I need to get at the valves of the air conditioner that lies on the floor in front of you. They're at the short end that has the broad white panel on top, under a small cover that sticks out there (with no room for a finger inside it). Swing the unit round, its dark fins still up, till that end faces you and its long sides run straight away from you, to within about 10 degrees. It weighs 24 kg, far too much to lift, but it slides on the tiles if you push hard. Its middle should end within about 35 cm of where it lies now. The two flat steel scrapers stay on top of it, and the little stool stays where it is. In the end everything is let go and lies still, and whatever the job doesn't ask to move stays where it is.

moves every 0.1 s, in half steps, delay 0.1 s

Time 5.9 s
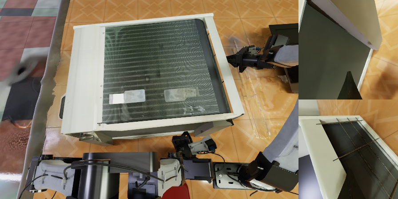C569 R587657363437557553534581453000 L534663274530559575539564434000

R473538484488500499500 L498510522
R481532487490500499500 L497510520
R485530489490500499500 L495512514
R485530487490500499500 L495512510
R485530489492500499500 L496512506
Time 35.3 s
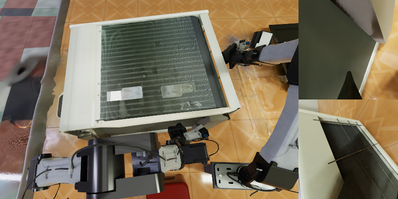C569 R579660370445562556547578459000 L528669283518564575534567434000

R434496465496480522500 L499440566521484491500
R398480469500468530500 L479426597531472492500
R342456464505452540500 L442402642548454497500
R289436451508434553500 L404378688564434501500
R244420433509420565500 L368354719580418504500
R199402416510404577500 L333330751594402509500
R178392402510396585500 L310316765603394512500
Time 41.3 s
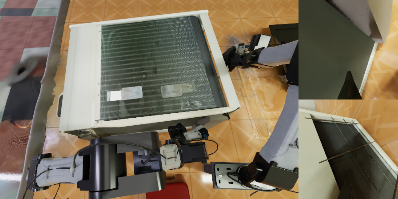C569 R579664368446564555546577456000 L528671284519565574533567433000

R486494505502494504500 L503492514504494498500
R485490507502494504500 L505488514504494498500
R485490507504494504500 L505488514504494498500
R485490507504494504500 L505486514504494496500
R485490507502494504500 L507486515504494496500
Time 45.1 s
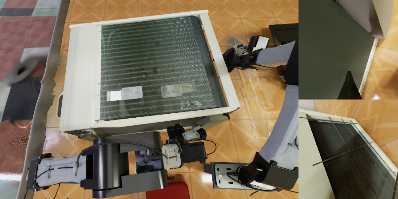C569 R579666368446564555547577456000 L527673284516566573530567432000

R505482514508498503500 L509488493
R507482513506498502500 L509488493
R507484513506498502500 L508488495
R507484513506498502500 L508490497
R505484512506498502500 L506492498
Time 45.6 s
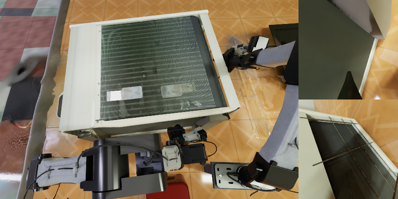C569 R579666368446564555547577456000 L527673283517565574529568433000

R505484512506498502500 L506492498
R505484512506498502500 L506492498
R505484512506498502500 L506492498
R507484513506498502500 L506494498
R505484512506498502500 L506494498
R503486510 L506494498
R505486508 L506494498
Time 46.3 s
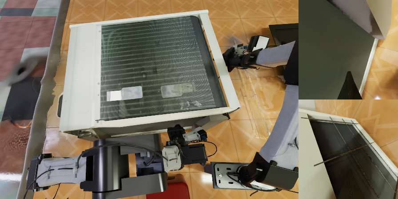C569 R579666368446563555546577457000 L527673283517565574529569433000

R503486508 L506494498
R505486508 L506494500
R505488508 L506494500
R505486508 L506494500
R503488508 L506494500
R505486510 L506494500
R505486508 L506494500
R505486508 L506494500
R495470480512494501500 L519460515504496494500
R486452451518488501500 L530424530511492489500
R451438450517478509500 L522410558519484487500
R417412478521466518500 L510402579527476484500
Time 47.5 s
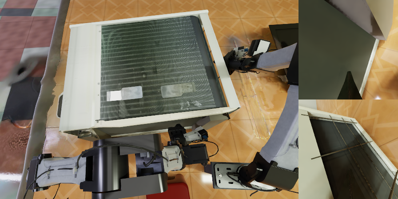C569 R579666363446562556547578459000 L528670283516563576530570435000

R360382494530448532500 L482392615537464487500
R305358486535430547500 L455372653551450488500
R260332470538414559500 L430346685565436489500
R217310451541396571500 L408318716579422488500
R194300434538386579500 L393302731587414488500
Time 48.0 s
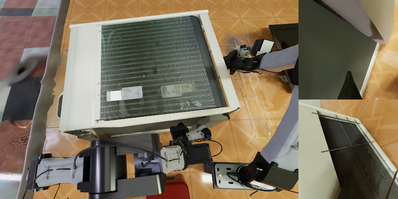C569 R579662364444560558548580464000 L530668284517562576532570436000

R171290416538376587500 L378286746595408491500
R158284407539368591500 L369278753599404491500
R158284407538368591500 L369278753599404491500
R158284407539370591500 L367278753599404493500
R158284407539370591500 L367278753599404493500
R158284407538370591500 L369278753599404493500
R158284407538370591500 L369278753599404493500
R158284407538370591500 L369278753599404493500
R158284407538370591500 L369278753599404493500
R158284407538370591500 L369278753599404493500
R158284407538370591500 L367278753599404493500
R158284407538370591500 L369278753599404493500
R158284407538370591500 L367278753599404493500
R158284407538370591500 L369278753599404493500
R158284407538370591500 L367278753599404493500
R500500500500500500500 L500500500500500500500
hold
R494500504 L501500508
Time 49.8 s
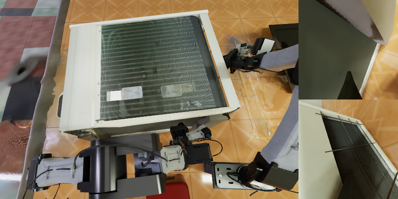C569 R579661364445559559549580466000 L530668284517563576534569436000

R488500505502494502500 L499498512
R500498506502498502500 L502498500504498500500
R514496507502500502500 L503498488504502502500
R516494501513502513500 L505488490517500487500
R516494495522504524500 L507482488530498474500
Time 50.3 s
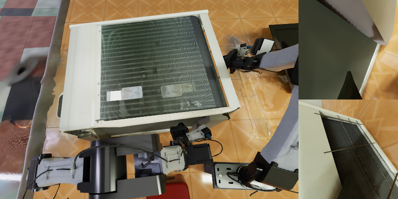C569 R579661365444558560549581468000 L531667284518561577536569437000

R512498479524502534500 L492482493536490469500
R505514458515500541500 L474490500540484473500
R499516454513494541500 L467496508538478471500
R495512454513490539500 L461500509538474471500
R497508458517484535500 L463498507535470466500
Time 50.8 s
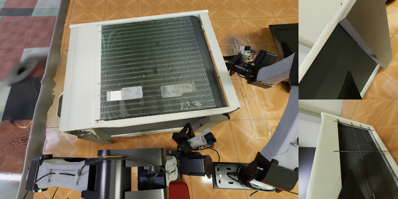C569 R582660365437531571536593491000 L536659282530533590564562456000

R497506458520480532500 L464496505531468462500
R499508458520476524500 L467504516521474482500
R502502466525472518500 L472508524512480501500
R495494482517478511500 L484506529506486506500
R487496489499484510500 L492506529504490504500
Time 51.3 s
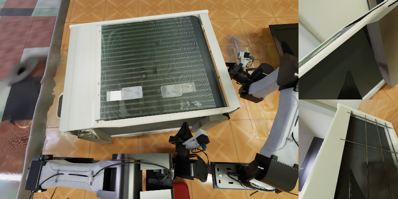C569 R581661358425506566524595518000 L533657283521513597583550475000

R482492495493490508500 L490510531502492506500
R484488501498494502500 L488514529502492506500
R484488503 L490516523502494506500
R480488503500494500500 L490516521501494508500
R482488503 L490516521501496508500
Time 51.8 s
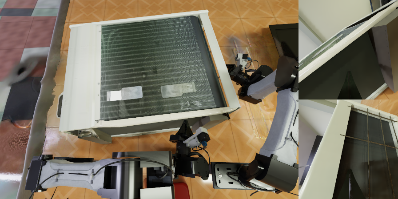C569 R580662356422504562519597517000 L533656285519511598584549478000

R482488503 L490514521501496508500
R482486503 L490516521501496508500
R482486503 L490516521499496508500
R482488503 L488514521499496508500
R482486503 L490514521499496508500
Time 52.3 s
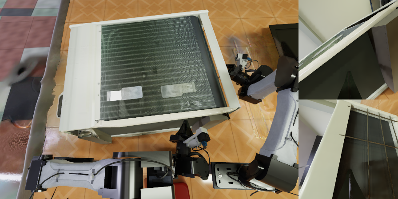C569 R580662356422504562519597517000 L533656285519511598584549478000

R482486503 L490514521499496508500
R482486503 L490514521499496508500
R482486503 L488514521499496508500
R482486503 L488514521500496506500
R482486503502494500500 L488514521500496506500
R482486501502494500500 L488514521499496508500
R484486501502494500500 L490514521499496508500
R478484500502492502500 L488512523502494502500
R474484502502490502500 L486510523504492498500
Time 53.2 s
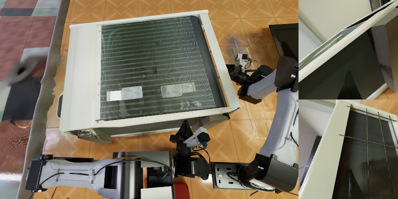C569 R580662357422505563519597516000 L533656285519511598584549478000

R450480498504482502500 L477506542506484498500
R426476495506472500500 L463502562506478504500
R389470486508458501500 L445492590508466505500
R349464475512442501500 L427482619508454503500
R318460463514430501500 L409474642510444501500
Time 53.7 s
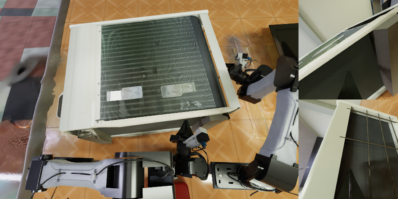C569 R579661358424504564519597516000 L533656285519509598587545479000

R285460444512414501500 L390466664510434499500
R500500500500500500500 L500500500500500500500
R500500500500500500500 L500500500
R496502500 L500502506
R496500500502494500500 L497502508
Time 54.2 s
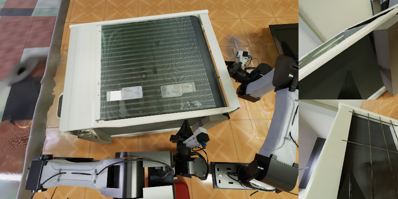C569 R579660360424503565519597517000 L533656285519509598587545479000

R496500498502494500500 L497502508
R496498498502494498500 L497502508
R496500498 L497502510
R496498498502494498500 L497502510
R496496498504494498500 L497502510
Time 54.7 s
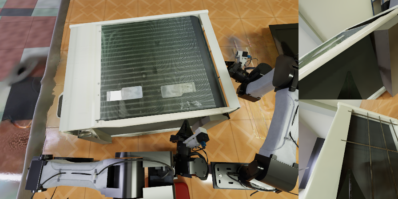C569 R579660360424504565518597516000 L533656285519508598588544480000

R496496498504494498500 L497502508
R486496497504492498500 L495502516502494502500
R478496494504490498500 L492506522502494502500
R451496486504480498500 L481504541502486502500
R423494480506468500500 L468504558502480504500
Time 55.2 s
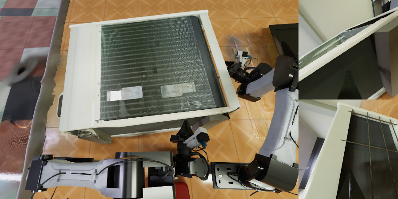C569 R579660360424504565518597516000 L533655285518508598588543480000

R382492463506452500500 L448500586504470502500
R339492448506434500500 L427494617504458502500
R305494428504418502500 L408492640506448502500
R270492409504402502500 L388486664508440501500
R251492394504392502500 L375484675508434501500
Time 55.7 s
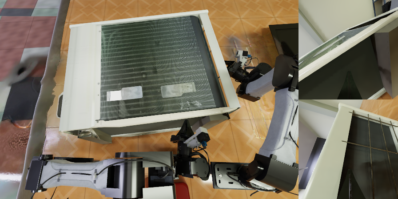C569 R579660361425503566519597517000 L533655285517508598589543481000

R232494378504384502500 L362484688508428503500
R500500500500500500500 L500500500500500500500
R500500500500500500500 L500500500500500500500
R496500502 L497502508
R496500502 L497504510500496504500
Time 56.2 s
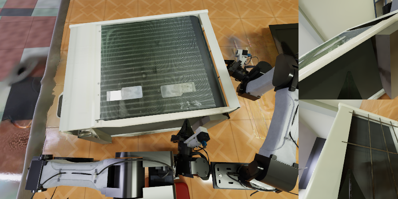C569 R579659362424504565520597517000 L533655285516507598589541482000

R496500502 L497504510
R496498502 L497502510
R494498502 L497502510
R494498502 L497502510
R488500495502494500500 L493506516500496502500
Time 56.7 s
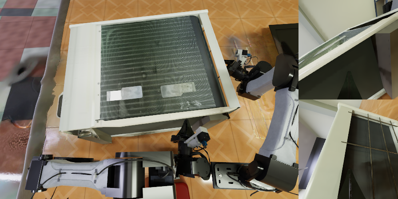C569 R579660362424504565519597516000 L533655285515507599589542483000

R481502487502490500500 L488512523500494502500
R463502483502484500500 L481510535502490502500
R445500480502478500500 L475508544502486502500
R426500473502470502500 L468508558502482502500
R406498467502462502500 L459506571502478504500
R389500460502456502500 L452504583504472504500
R369498452502448502500 L443502596504468504500
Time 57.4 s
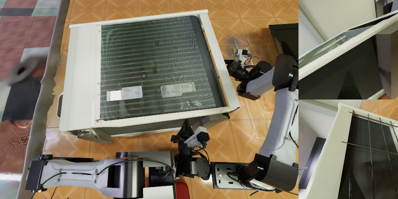C569 R579659362424504565520597517000 L533655285515507599590540483000

R352498445502440502500 L434500607504464502500
R334496438502432502500 L425498621504460502500
R317494429502426504500 L416496632506454502500
R299494419502418504500 L407494644506450502500
R286494410502410504500 L399494653506446504500
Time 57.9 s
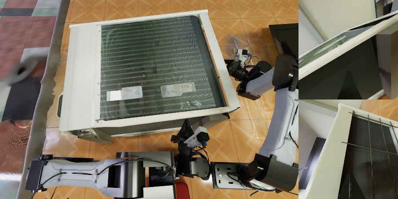C569 R579659362425504565520596517000 L533655285515507599590540483000

R271492401502402504500 L390492662506442502500
R257492392504396506500 L383490672506438502500
R500500500500500500500 L500500500500500500500
R500500500500500500500
R496498504 L499502508
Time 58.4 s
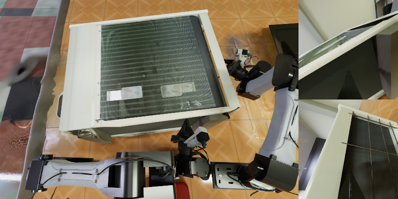C569 R579660362425505566520597516000 L533655285515507599590540483000

R494496502502494500500 L497502508
R494496502502494498500 L497500510
R494496502504494498500 L497502510
R494494502504494498500 L497502510
R494492502506494498500 L497502510
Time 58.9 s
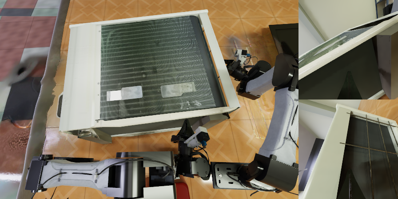C569 R579660363425505566520597514000 L533655285515507599591539484000

R494494502506494498500 L497502510
R521488493504502498500 L498506496500502506500
R547484487502508498500 L499510482497508512500
R564480450488518499500 L498514478488518525500
R574476417478526498500 L496512478480526533500
R578466395479532488500 L506500478468532524500
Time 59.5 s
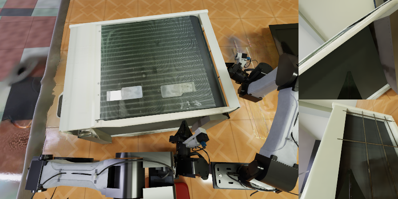C569 R580662356426509567517598505000 L531659284515511598583553481000

R574464391481532481500 L520488477461532513500
R566472387486530471500 L522490480453526509500
R563480384489530461500 L515500481451520508500
R563486380491526455500 L509506485448512504500
R563488378490524451500 L507508490446506502500
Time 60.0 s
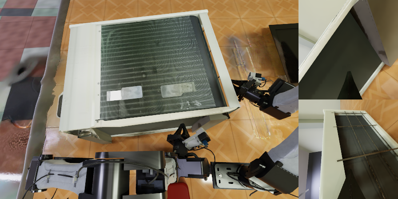C569 R586658332435527571516596478000 L530660281522534591566563460000

R563490378492520447500 L510506501452500497500
R561494376492518447500 L518498505461496489500
R559498374492518449500 L521492514475494486500
R556502370489518453500 L519486519485494485500
R529510374485512463500 L517482519491496487500
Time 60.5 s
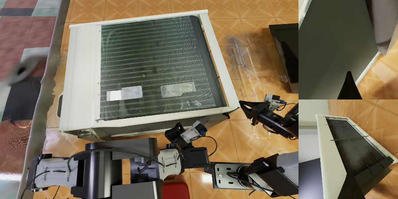C569 R593655301453550573528587459000 L527664283516558580563557447000

R503518378482506471500 L511484519493496489500
R458530415483480481500 L511482519495496492500
R428540449485456489500 L509478519497496492500
R433536489493446487500 L509478519499496492500
R447532512497448488500 L507476519501496492500
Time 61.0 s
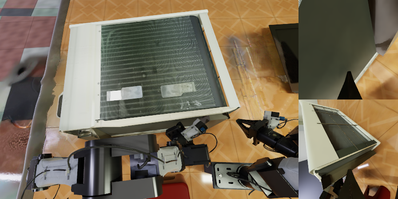C569 R584658284450560563537580453000 L528665284517560578564553445000

R472522524501458486500 L507476519501496492500
R480518525501468488500 L507476519501496492500
R481514513501476492500 L507476519501496492500
R483514509498480494500 L507476519501496492500
R491512507498486494500 L507476519501496492500
